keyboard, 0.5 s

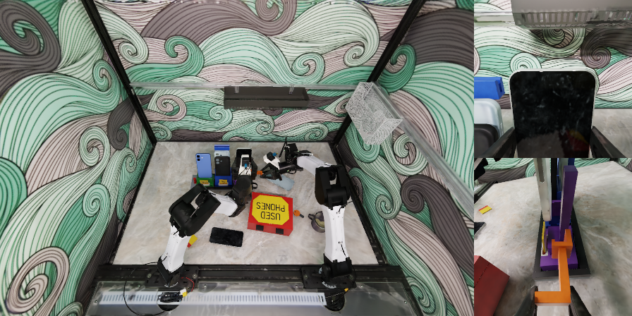R 135 810 561, -92 39 -8, -1 17 99, 29. L 37 694 560, -1 -9 100, 100 1 1, 71. Camera 894, 1 77 64, 100 -1 0

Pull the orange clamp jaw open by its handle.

R> w1 i1 x7 L> f10 w8 k2 x42
